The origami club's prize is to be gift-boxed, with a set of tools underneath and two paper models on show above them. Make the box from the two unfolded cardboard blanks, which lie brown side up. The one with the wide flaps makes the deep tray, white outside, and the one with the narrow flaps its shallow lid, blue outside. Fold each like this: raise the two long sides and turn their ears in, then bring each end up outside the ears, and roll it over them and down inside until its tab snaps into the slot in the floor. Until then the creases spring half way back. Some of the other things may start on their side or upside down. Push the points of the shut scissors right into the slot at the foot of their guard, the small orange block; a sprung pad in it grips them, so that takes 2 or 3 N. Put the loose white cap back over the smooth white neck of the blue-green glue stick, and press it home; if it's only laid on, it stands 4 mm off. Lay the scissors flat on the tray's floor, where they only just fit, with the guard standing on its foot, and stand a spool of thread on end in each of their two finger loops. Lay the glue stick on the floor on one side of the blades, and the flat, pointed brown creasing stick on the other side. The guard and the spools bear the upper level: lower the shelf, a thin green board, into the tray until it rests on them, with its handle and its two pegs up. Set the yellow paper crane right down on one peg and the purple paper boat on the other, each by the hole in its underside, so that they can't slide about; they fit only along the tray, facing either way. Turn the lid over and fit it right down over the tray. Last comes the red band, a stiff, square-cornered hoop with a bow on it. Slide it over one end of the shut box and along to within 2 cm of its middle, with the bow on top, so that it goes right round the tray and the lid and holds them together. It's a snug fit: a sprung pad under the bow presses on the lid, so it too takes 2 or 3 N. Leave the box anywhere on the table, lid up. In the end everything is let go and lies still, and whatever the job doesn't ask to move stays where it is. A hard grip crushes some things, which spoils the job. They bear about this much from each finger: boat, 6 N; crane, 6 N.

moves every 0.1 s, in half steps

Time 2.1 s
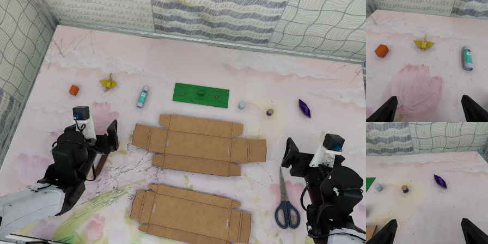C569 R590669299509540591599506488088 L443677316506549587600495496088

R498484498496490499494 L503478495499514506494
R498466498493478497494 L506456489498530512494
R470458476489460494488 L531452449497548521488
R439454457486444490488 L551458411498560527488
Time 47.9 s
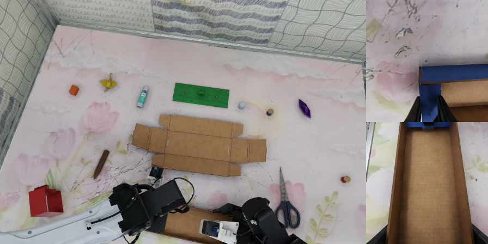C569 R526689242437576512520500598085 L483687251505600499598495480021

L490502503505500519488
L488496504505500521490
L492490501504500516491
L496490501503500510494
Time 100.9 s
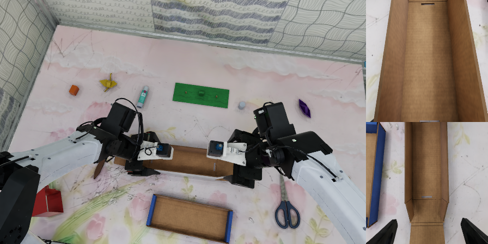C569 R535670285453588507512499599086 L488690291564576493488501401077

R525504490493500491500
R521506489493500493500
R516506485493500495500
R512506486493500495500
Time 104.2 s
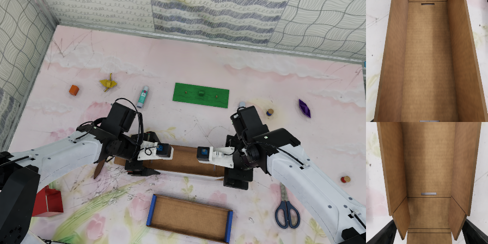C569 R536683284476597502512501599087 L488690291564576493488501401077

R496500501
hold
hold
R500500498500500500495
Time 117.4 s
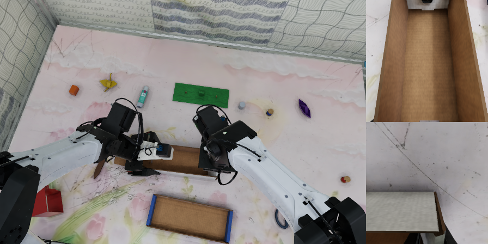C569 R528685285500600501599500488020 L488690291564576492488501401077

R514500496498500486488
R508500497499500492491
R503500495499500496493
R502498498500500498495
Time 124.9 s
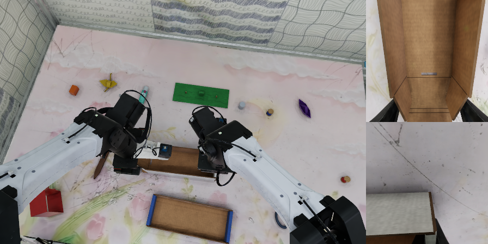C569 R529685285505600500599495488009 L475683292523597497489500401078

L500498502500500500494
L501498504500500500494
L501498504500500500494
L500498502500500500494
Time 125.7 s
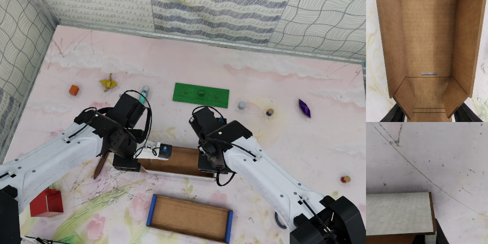C569 R529685285505600500599495488009 L475683292523597497489500401061

L502498502502500498494
L502498502500500498494
L502498502500500498494
L502498502500500498494
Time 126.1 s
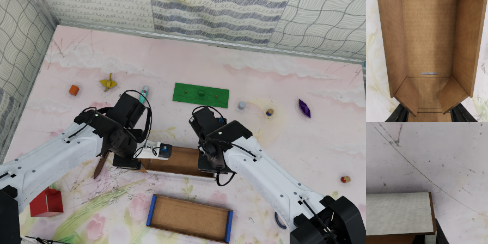C569 R529685285505600500599495488009 L475683292523597498489500401054

L502498500500500498494
L502498500500500498494
L502498500500500500494
L502498500500500500494
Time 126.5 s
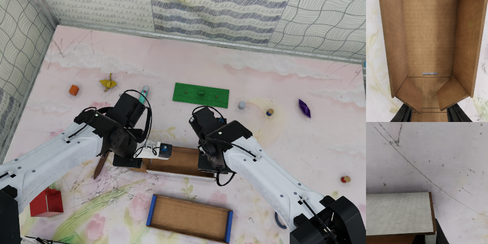C569 R529685285505600500599495488009 L475683292523597498489500401044

hold
hold
hold
hold
L492476499
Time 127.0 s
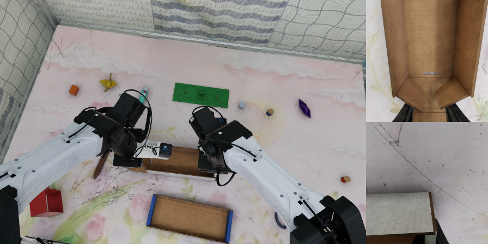C569 R529685285505600500599495488009 L475683292523597498489501401042

L482452501500498498500
L468446501495478495500
L455448497491458491500
L445466496486438486500
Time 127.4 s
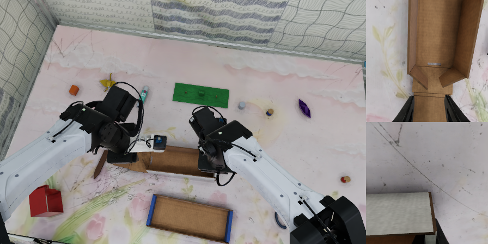C569 R529685285505600500599495488009 L471676294526597500501500400042

L446484492481424485500
L447500486479418483500
L454504489479414481500
L457500496483412478500
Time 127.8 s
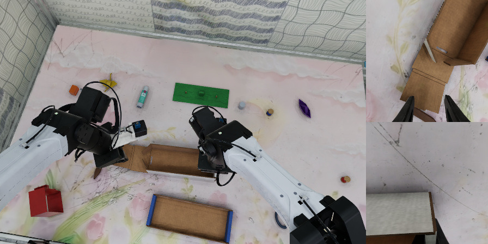C569 R529685285505600500599495488009 L462676293532595502540488409042

L458498502485410478500
L456498505487410478500
L458498506487410478500
L456498507487408478500
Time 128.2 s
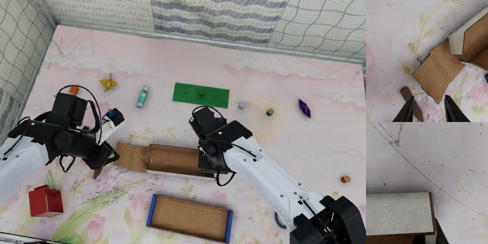C569 R529685285505600500599495488009 L454676293537592510574477437042

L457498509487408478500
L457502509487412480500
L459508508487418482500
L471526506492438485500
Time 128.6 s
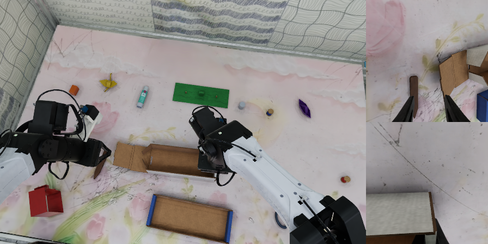C569 R529685285505600500599495488009 L448676293539590519590467472042

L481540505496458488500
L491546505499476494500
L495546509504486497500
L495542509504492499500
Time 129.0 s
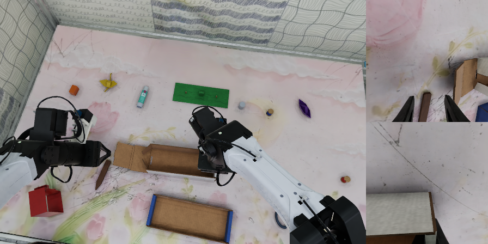C569 R529685285505600500599495488009 L447683293539589522592463489042

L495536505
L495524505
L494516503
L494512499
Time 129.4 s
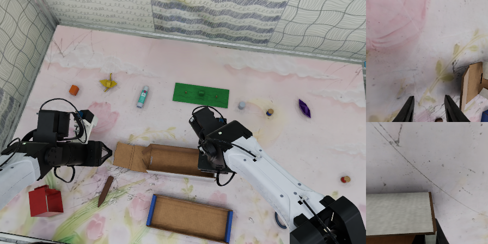C569 R529685285505600500599495488009 L447685294539589524592463489042

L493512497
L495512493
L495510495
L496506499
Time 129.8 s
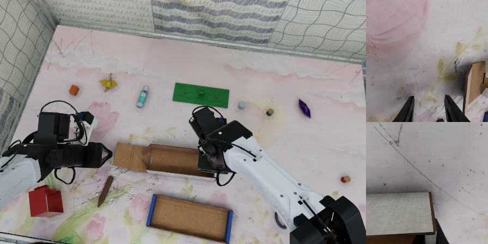C569 R529685285505600500599495488009 L447686293539589524592463489042

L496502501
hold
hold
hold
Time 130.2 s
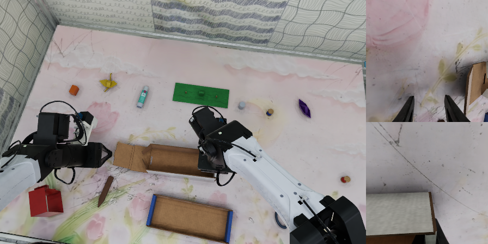C569 R529685285505600500599495488009 L446687294539589525592463490042

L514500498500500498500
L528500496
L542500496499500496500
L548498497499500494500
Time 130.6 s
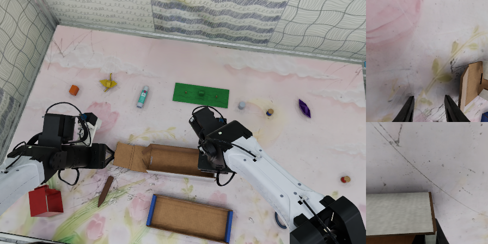C569 R529685285505600500599495488009 L450687293540588524592461490042

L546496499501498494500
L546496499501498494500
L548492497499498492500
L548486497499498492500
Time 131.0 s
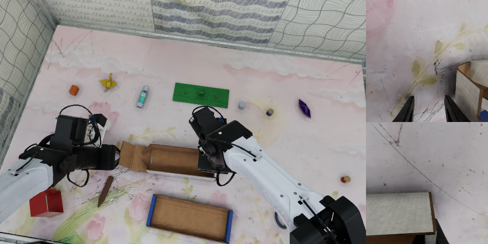C569 R529685285505600500599495488009 L457687292543587523590458490042

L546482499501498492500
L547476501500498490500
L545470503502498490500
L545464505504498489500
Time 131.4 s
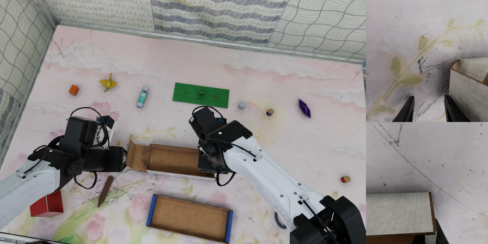C569 R529685285505600500599495488009 L463686290545587521589456492042

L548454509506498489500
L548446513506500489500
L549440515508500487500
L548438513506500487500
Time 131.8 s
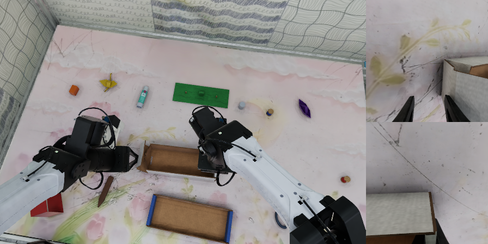C569 R529685285505600500599495488009 L468683289547586521588453492042

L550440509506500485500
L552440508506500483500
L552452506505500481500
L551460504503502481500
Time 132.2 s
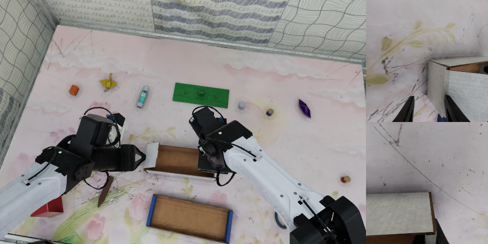C569 R529685285505600500599495488009 L473679289550584521586450493042

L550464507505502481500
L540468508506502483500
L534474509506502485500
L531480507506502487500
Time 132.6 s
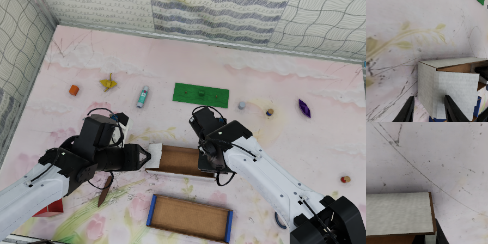C569 R529685285505600500599495488009 L477678289555581522584445494042

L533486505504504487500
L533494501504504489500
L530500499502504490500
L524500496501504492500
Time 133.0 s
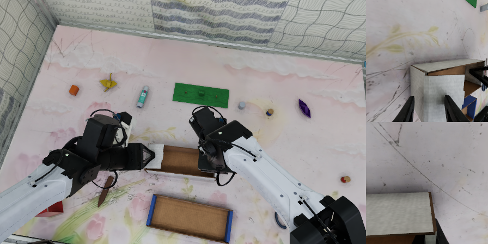C569 R529685285505600500599495488009 L480677290558578523581442493042

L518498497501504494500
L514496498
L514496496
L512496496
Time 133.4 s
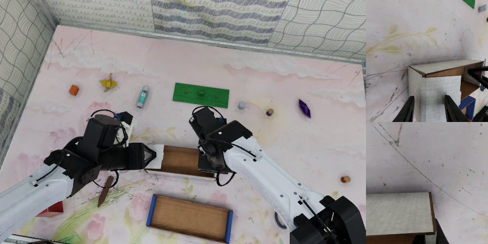C569 R529685285505600500599495488009 L481677290559577523581441493042

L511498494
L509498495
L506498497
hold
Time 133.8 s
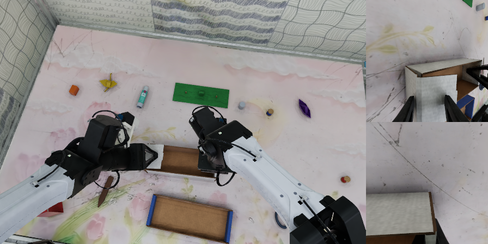C569 R529685285505600500599495488009 L482677290560577523580440491042

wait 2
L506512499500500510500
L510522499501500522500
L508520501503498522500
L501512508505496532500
